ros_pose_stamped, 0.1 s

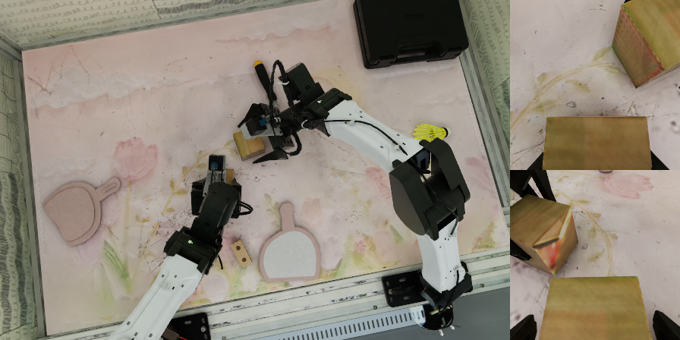R 398 35 35, -17 85 -51, 98 19 -1, 91. L 319 120 36, 62 -17 -77, -26 -97 0, 59. Camera 216 59 832, 14 -3 -99, -19 -98 0
right_pose: {position: {x: 0.3982, y: 0.0346, z: 0.0354}, orientation: {x: -0.554, y: -0.668, z: -0.315, w: 0.385}}
right_gripper: {position: 0.0914}
left_pose: {position: {x: 0.3185, y: 0.1203, z: 0.0363}, orientation: {x: 0.931, y: -0.123, z: 0.340, w: 0.046}}
left_gripper: {position: 0.0589}

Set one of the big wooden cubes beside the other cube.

right_pose: {position: {x: 0.3980, y: 0.0346, z: 0.0355}, orientation: {x: -0.554, y: -0.667, z: -0.314, w: 0.385}}
right_gripper: {position: 0.0879}
left_gripper: {position: 0.0254}
